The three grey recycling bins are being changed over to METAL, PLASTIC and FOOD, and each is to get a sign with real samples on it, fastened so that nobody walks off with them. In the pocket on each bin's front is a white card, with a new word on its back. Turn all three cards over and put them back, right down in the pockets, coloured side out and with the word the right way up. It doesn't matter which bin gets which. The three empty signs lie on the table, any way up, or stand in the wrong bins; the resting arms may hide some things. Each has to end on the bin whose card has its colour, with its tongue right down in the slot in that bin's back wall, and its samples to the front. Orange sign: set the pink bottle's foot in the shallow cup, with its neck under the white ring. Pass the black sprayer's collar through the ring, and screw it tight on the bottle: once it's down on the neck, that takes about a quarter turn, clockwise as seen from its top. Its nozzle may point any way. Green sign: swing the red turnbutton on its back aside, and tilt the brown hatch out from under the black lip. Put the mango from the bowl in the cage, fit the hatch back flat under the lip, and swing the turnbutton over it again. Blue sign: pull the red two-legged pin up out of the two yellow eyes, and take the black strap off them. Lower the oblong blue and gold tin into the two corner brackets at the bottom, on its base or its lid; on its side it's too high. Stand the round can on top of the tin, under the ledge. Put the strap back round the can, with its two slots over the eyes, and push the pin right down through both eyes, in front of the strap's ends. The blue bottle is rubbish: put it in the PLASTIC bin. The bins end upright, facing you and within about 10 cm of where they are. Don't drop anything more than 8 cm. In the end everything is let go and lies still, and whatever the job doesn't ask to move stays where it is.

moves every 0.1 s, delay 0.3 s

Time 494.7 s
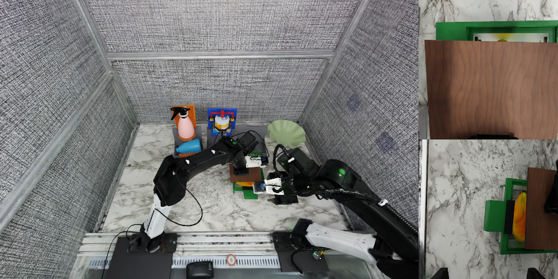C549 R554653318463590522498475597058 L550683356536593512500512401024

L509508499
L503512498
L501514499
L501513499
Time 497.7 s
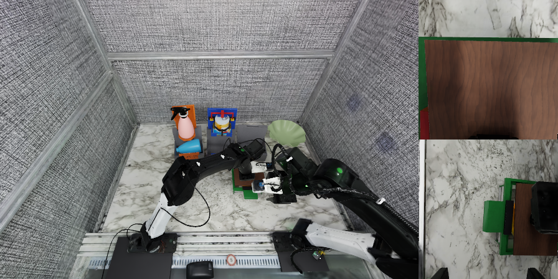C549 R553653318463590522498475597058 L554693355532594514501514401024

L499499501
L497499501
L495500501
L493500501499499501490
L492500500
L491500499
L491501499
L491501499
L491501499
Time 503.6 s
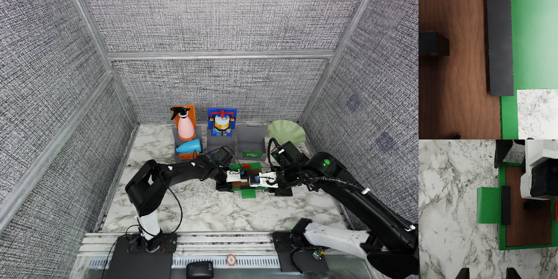C549 R553660327472594518501482598027 L530697343556583497493501400046

R495513530498500495500 L465523479493507494500
R496514530498500495500 L482511482496507495500
R497514533498501494500 L501492496502506493500
R497518541496502492500 L505489501504504494500
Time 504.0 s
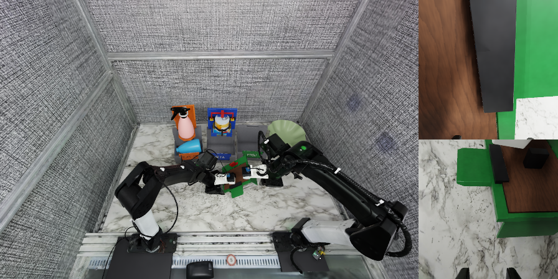C549 R551666337478597513502488599027 L517706339559580489491493401046

R499517531497502493500 L504490502504503495500
R501518530497501492500 L503490503504502495500
R502517532497502491500 L502491503504502496500
R502519537496502490500 L501492501503501497500
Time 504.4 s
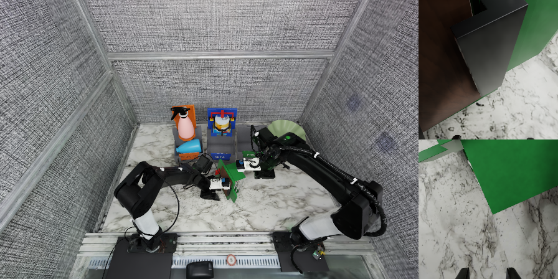C549 R549670348484598508503492600027 L517706337561578486487492401046

R504519528496502491500 L500494501
R506517522496501491500 L499497501
R506512519497501492500 L499499501
R505512519497501492500
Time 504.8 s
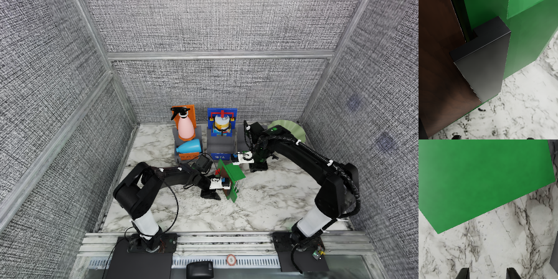C549 R548676358490599505505496600027 L518704337563577487485495401046

R507513514496501492500
R508513509495501493500
R508510506496501493500
R508509505496501493500
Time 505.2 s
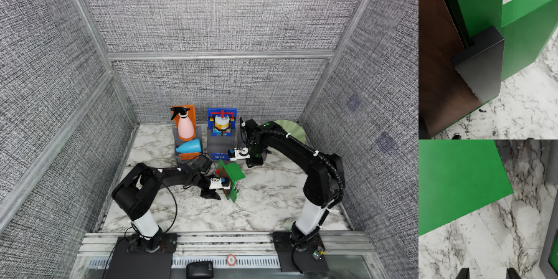C549 R547678365493600505506496600027 L518703337563576487485496401046

R508509504496501493500
R507510504495501494500
R508511504495501494500
R508509502495501494500
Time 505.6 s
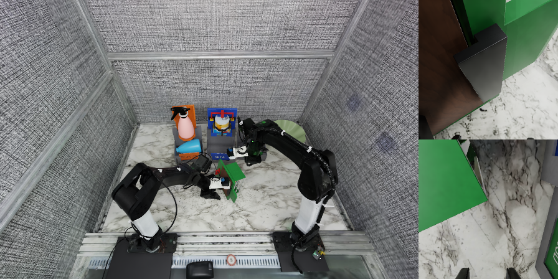C549 R546680368496600504506496600027 L518703337563576487485496401046

R509507499496501495500
R509506497496500495500
R509506496497500495500
R508506496497500495500
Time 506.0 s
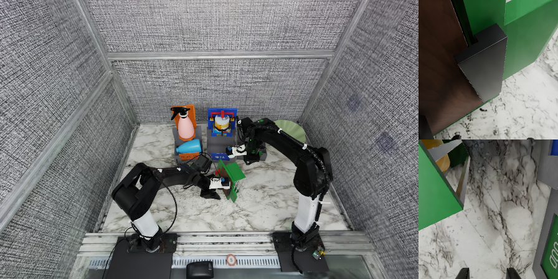C549 R546681370497600502507498600027 L518703337563576487485496401046

R508505496497500495500
R507505496497500496500
R505504497497500497500
R503502499
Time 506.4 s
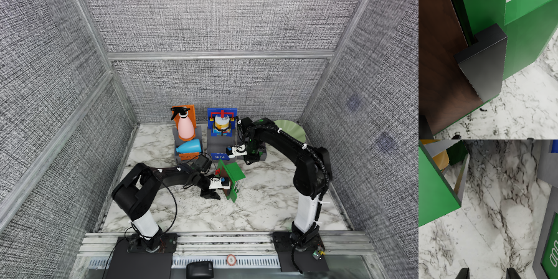C549 R547681370499600502507498600027 L518703337563576487485496401046

hold
hold
hold
hold
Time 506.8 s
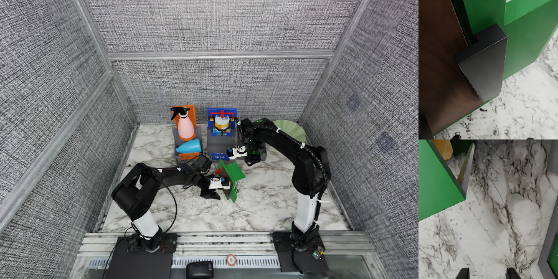C549 R548683369502600499507501600027 L518703337563576487485496401046

hold
R506498497 L494497497
R513497494 L488494495
R517496490499504502540 L483491493
R517494486497507503540 L482490493
R512490484496512506535 L484491494500501498480
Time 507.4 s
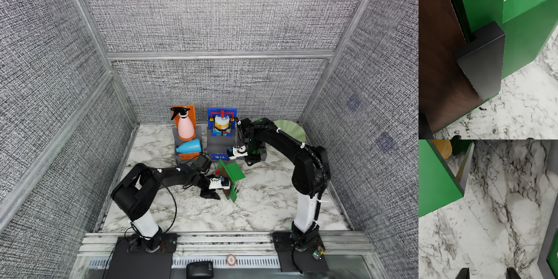C549 R549683370502600499507501600027 L516703337563576488486496401046

R507490482494516508514 L485493495500500496480
R505493478492520509507 L489495500500497492490
R503494476490522509500 L493494504501495489500
R502493476490523510500 L498493510502494486500
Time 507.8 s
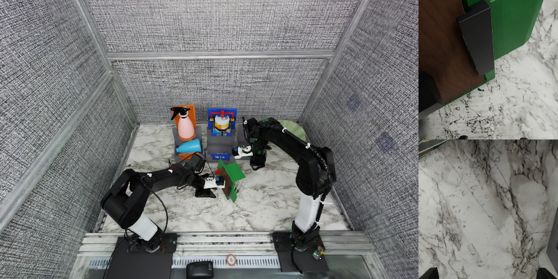C549 R555682367499600495518505598079 L510699336565575491490497401027

R502492476490523510500 L502490514503493483500
R502492475489523510500 L504488517504492482500
R501491476489523510500 L504486518505491481500
R501492476489524511500 L504484519505491481500
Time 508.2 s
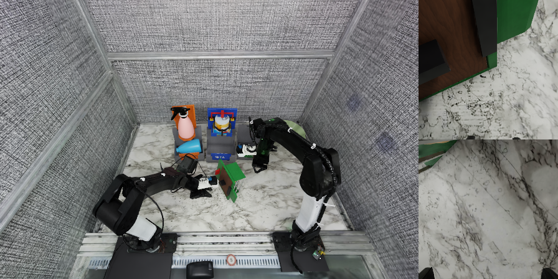C549 R558681364491599487537515591079 L506699338573568497498498400026

R500492476489524511500 L504483520506491481500
R500491476490524511500 L504482521506491481500
R499491477490523510500 L503482521506491481500
R499491477490523510500 L503482522506491481500
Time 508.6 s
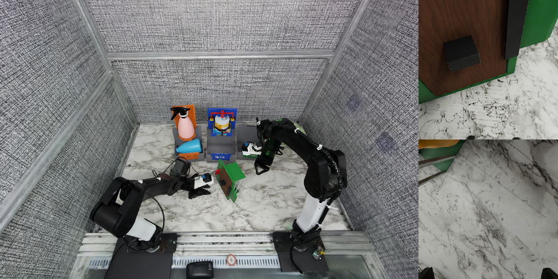C549 R560680360482597482553525581079 L505698342581558506508499400026

R499491478489523510500 L502483521506490481500
R499492478489523511500 L502484521506490481500
R499491478489523511500 L501483521507490481500
R498492479489523511500 L500480523508490481500
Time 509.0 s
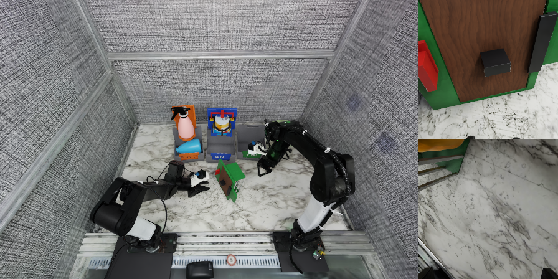C549 R563678356470593479569537563079 L504695347588543518521500402026

R496491481489523510500 L500478523509490481500
R495492484488522509500 L501478522509490482500
R493493485487521509500 L502479520509491483500
R492494487486521508500 L505481519509492486500
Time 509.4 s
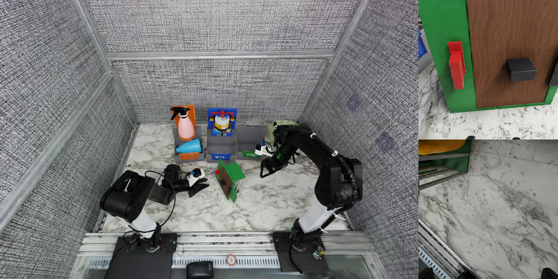C549 R565677353459589478578546543079 L502694352591530529531496405026

R491495488485521507500 L507484518509493489500
R489496491484520506500 L511488516508495493500
R488497493483520506500 L514493515507497495500
R486499496481519505500 L512493513506497496500
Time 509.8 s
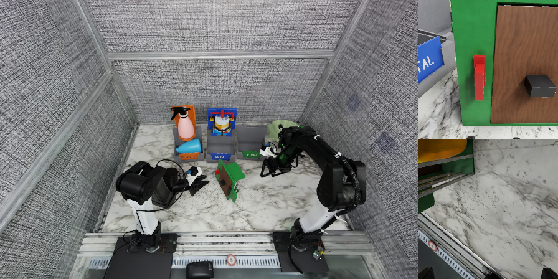C549 R565677352451584477582553521079 L503692356592519535537495407026

R485502498479519505500 L507495510505497497500
R484502501478518504500 L503495507504497498500
R482500505478518503500 L503496506503498499500
R481498507479517503500 L503498505
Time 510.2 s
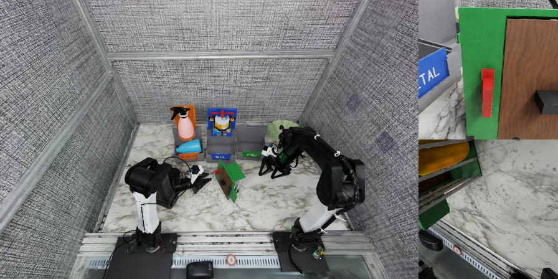C549 R563678352446579472583556498079 L505691358592515537538497407026

R481498506478517503500 L503498505
R480498504477517503500 L503498504
R479498504477517503500 L502499503
R479498504477517503500 L501500502
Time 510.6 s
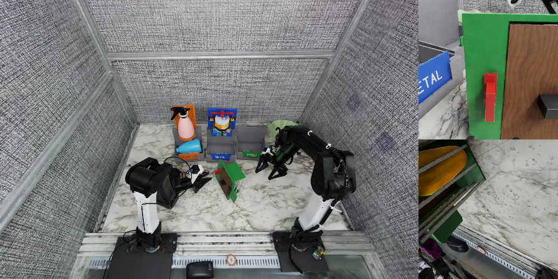C549 R561680356441574467581555478079 L506691359591515538538498408026

R479497505477517502500
R480497505477517502500
R480497505476516502500
R480497504476516503500
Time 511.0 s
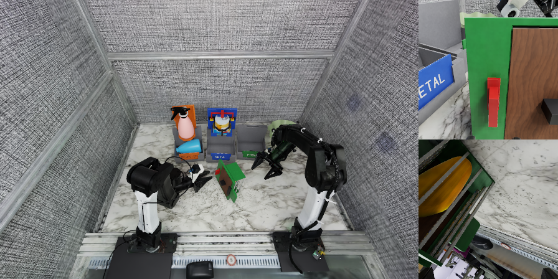C549 R557682360435566462575547454079 L506690360591514539539499408026

R480498504475516503500
R479497504475517502500
R479497505475517502500
R479496506476517502500
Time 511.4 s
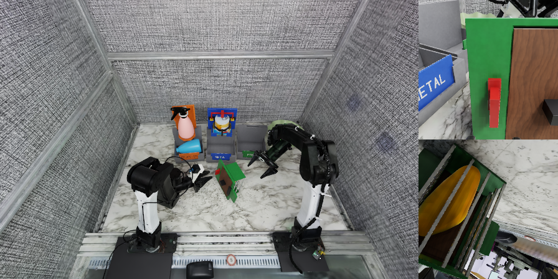C549 R554685363430559460567536435079 L506690360591514539539499408026

R480497506475517502500
R481497506476516502500
R482496505478514502500
R484496503480512502500
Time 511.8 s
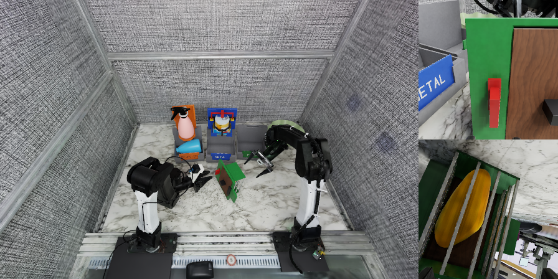C549 R550687366424551460557522421079 L506690360591514539539499408026

R485495503482511502500
R486496502482511502500
R486496502483511502500
R486496502484509502500
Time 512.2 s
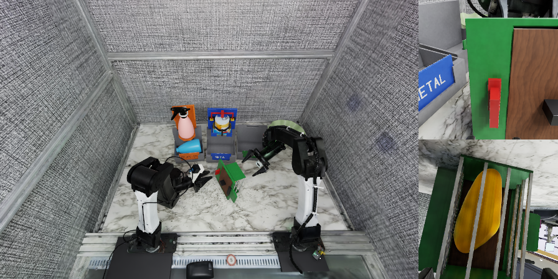C549 R548688368420545461548510413079 L506690360591514539539499408026

R488497501488507502500
R491497500492505502500
R493496499494503502500
R493497498495503502500
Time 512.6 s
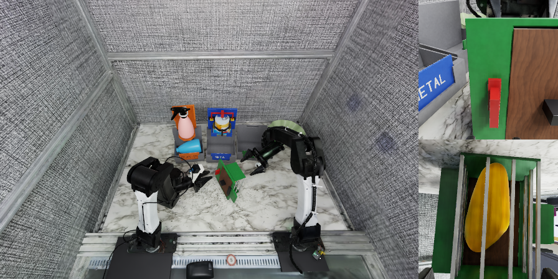C549 R546688369417542462542501409079 L506690360591514539539499408026

R493497498496502502500
R494497498496502502500
R495498498497501502500
R497499498497501501500
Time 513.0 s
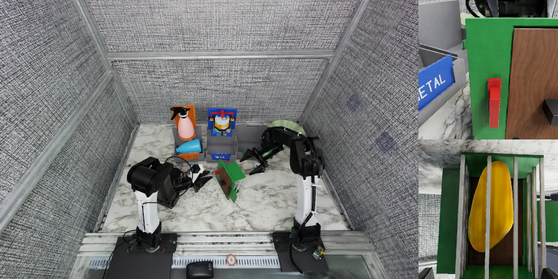C549 R546688370416541463540499408079 L506690360591514539539499408026

R498500498
R499500497
R500501497
R501501498
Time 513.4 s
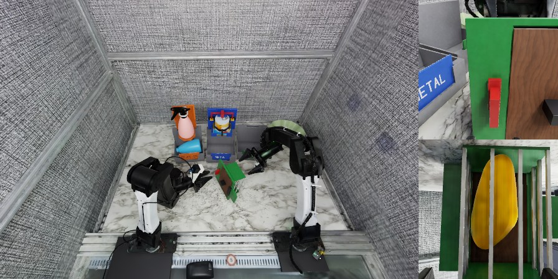C549 R544687370415539464539499408079 L506690360591514539539499408026

hold
hold
hold
L506501502
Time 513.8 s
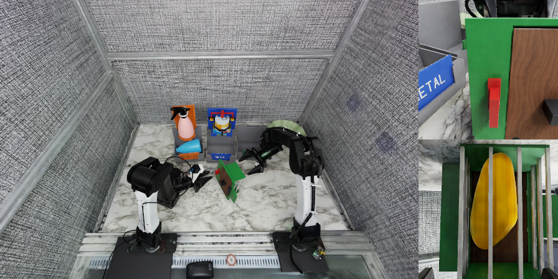C549 R544688369415538463539497408079 L506690360591514539539499408026

L512501505
L511501505
L509502507
L507503508
L509503508
L506501507
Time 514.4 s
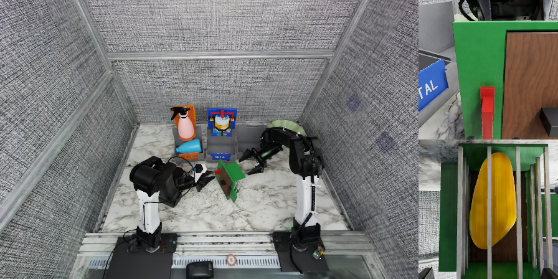C549 R544688369415538463539497408079 L510690360592513536537499407026

L504501507
L504501507500497500500
L506502507
L507502507
